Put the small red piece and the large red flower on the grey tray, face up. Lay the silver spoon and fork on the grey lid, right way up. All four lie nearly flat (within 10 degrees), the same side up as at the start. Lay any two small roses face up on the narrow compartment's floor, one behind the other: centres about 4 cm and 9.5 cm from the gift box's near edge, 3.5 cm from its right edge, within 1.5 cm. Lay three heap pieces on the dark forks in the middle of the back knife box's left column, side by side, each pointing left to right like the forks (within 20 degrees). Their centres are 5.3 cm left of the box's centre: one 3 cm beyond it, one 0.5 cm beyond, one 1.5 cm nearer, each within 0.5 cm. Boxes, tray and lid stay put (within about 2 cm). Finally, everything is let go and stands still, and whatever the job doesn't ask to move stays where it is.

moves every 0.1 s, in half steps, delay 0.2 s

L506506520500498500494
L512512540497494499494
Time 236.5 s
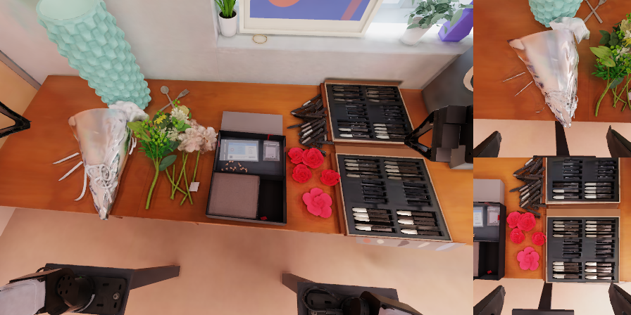C564 R576571291501589545600502494092 L400571302502589545600501494092

L528526577497488499484
L537532605498480501486
L552536617502474503480
L558534618505470504486
L570534610509468503482
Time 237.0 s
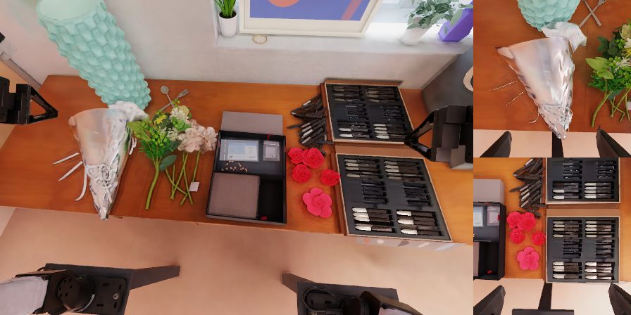C564 R576571291501589545600502494092 L408580317501592540600501496066

L574536607511466502487
L585540597514466503482
L592542593516466502488
L592546590520466501484
L589548592522466500489
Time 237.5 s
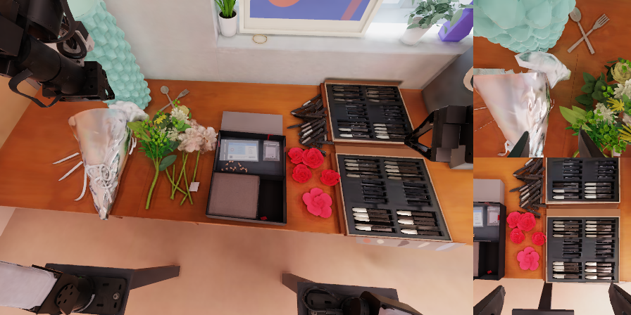C564 R576571291501589545600502494092 L427594337493591540600504508036

L571554602523466499489
L556558612527466496494
L522560622527468496500
L497560628525470495500
L475560628524472496500
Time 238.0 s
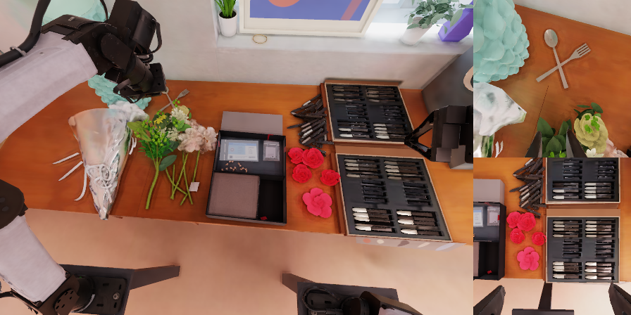C564 R576571291501589545600502494092 L443612357486586548597502524020

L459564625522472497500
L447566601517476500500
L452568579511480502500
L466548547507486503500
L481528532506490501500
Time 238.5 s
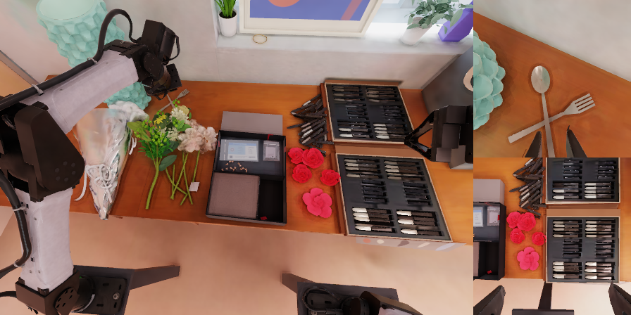C564 R576571291501589545600502494092 L440631377481583553593498536020

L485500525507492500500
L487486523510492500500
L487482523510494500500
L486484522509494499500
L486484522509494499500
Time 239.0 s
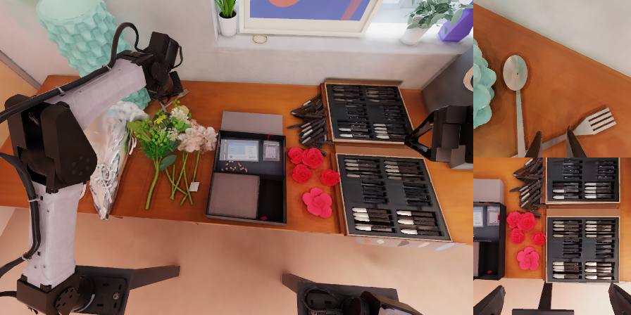C564 R576571291501589545600502494092 L439636378479583552593500537020

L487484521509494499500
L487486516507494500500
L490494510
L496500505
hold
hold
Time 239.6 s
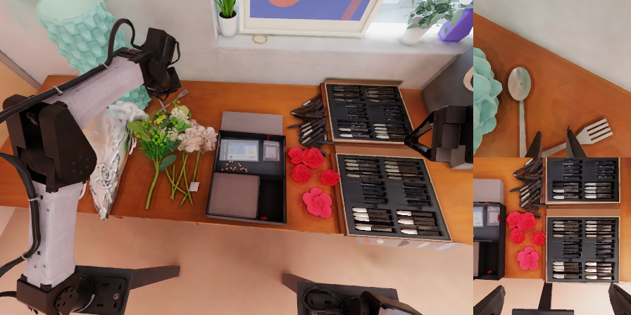C564 R576571291501589545600502494092 L437634381478581554592498540020

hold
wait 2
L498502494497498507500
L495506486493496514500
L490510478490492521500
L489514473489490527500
